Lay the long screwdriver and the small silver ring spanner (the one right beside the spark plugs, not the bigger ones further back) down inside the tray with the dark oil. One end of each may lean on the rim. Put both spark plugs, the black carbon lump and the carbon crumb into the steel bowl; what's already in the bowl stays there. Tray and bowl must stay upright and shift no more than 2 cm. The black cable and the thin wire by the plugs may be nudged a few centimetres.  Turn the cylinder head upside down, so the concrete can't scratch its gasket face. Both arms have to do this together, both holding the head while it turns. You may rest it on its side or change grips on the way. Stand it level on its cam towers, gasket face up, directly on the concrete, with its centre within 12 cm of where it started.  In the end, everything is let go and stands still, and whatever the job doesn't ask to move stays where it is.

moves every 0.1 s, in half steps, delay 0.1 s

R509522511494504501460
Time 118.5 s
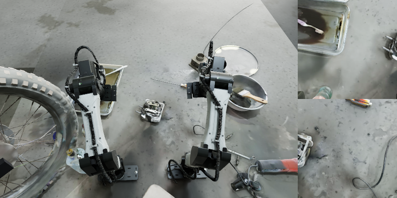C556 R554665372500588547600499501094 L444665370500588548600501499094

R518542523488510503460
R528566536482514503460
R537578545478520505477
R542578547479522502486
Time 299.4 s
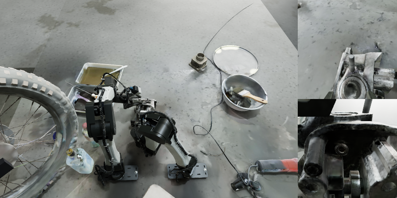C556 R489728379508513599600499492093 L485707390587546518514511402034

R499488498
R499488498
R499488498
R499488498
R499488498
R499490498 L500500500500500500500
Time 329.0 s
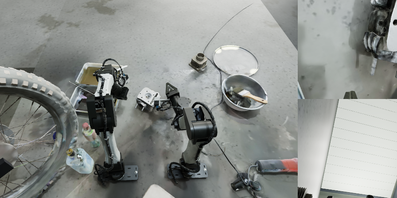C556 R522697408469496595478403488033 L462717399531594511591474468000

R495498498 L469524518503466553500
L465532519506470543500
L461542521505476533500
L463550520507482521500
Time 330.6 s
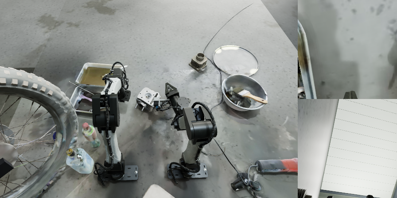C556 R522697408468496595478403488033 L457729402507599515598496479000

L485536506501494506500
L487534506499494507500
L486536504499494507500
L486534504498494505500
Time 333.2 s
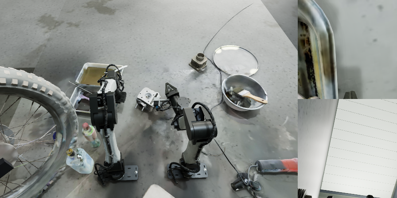C556 R522697408468496595478403488033 L451734402509598515598494480000

L464528513500496511500
L464528513500496511500
L464530513500494511500
L464528513500494511500
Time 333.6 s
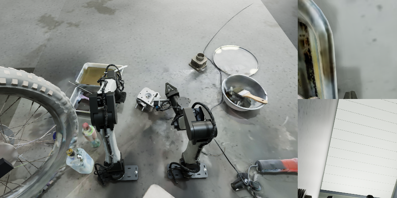C556 R522697408468496595478403488033 L451734402509598515598494480000

L464528513500494511500
L464530513500494511500
L464530513500494511500
L464528513500494511500
L464528513500494511500
L464528513500494511500
L464528513500494511500
L500500500500500500500
L500500500
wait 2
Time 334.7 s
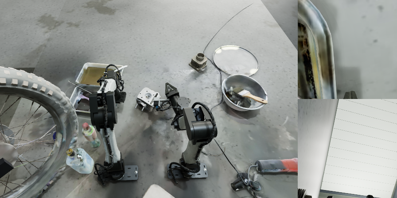C556 R522697408468496595478403488033 L451734403510598515598493480000

L491498499
L484498503
L477498503
L469498505
L467502505
L471504504
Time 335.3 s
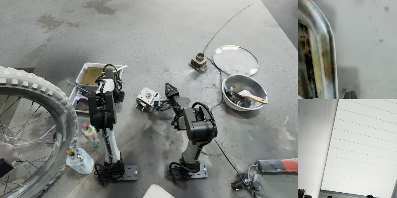C556 R522697408468496595478403488033 L447733403510598516598493481000

L479506502
L481506502
L478508501
L478508501
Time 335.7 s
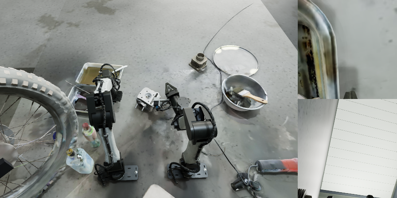C556 R522697408468496595478403488033 L445733404511598516598493480000

L482508499
L487510499
L492510497
L493510499
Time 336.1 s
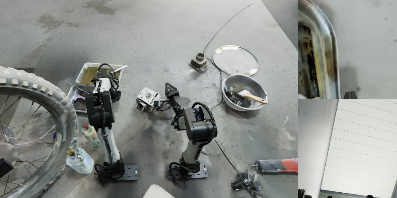C556 R522697408468496595478403488033 L444732404511598516598493480000

L493510499
L493510499
L493510499
L493510499
L493510499
L493510499
L493510499
L493508499
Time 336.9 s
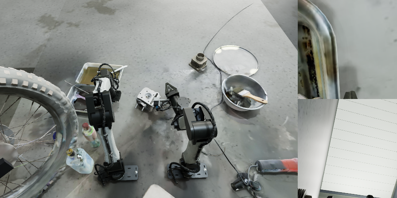C556 R522697408468496595478403488033 L444733404511598516598492480000

L493508499
L493508499
L493506499
L493506499
L493506499
L493506499
L493506499
L493506499
L493506499
L496504500
hold
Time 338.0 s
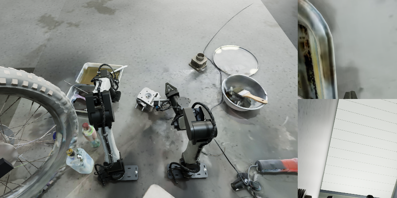C556 R522697408468496595478403488033 L442734404509598515598494480000

hold
L504498500
L504498500
L504498500
L504498500
L504498500
L504498500
L504498500
L519486498
L535474496
L547456493
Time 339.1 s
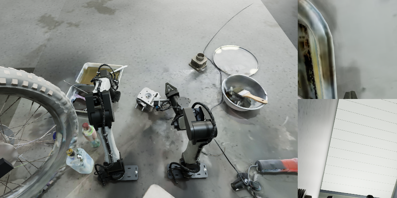C556 R522697408468496595478403488033 L442734404509599515598494481000

L556440489
L562404488
L562370488504502494500
L551340482512498493540
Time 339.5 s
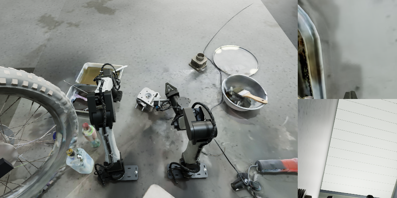C556 R522697408468496595478403488033 L446730404506599514598497481000

L541366478512498493540
L536368463515494494540
L533370455519490494521
L530358452526488495514
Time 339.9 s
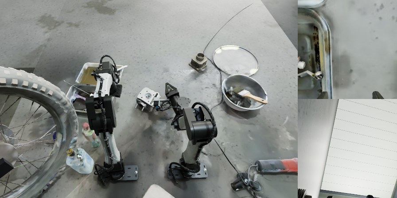C556 R522697408468496595478403488033 L446713403503597523599500485056

L530366452526490495500
L530390454521492493500
L532436462509496492500
L532470469501500491500
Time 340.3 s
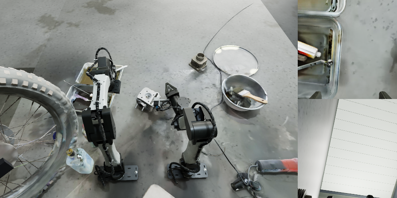C556 R522697408468496595478403488033 L445697401500593537600504491059

L533484471496502491500
L534482472496504491500
L533480475499504492500
L534480477499504492500
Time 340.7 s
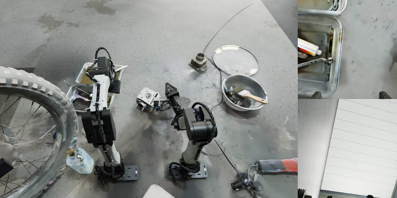C556 R522697408468496595478403488033 L445697400499593536600503493059

L534480477499504492500
L534480477501504491500
L534480477501506491500
L534480479501506491500
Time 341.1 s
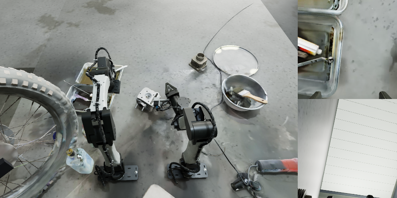C556 R522697408468496595478403488033 L445697399499594535600503494059

L535476481501506491500
L535474481501506491500
L535474481501506491500
L500500500500500500500
hold
L504498500
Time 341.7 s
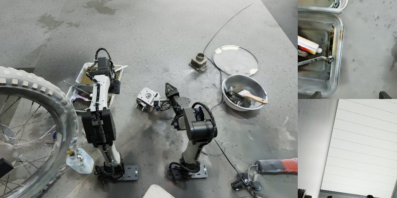C556 R522697408468496595478403488033 L445697399498594535600504494059

L515496500
L520494500502504495500
L522494501502506495500
L524494500501506493500
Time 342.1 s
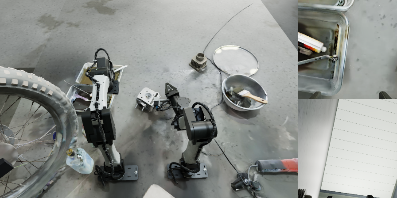C556 R522697408468496595478403488033 L443698399496594534600506496059

L524494500501506493500
L524494500503506492500
L524492500503506492500
L524492500503506492500
L524492500503506492500
L524492500503506492500
L524492500503506492500
L526492500503506492500
L526492500503506492500
L524492500503506492500
L524490500503506492500
L524490500503506492500
L524490500503506492500
L524490500503506492500
L524490500503506492500
L522490499502504495500
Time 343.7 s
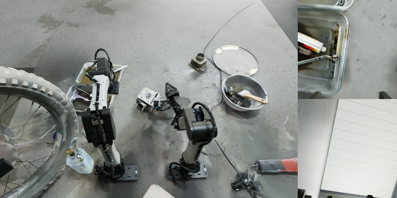C556 R522697408468496595478403488033 L443698399496594534600506496059

done
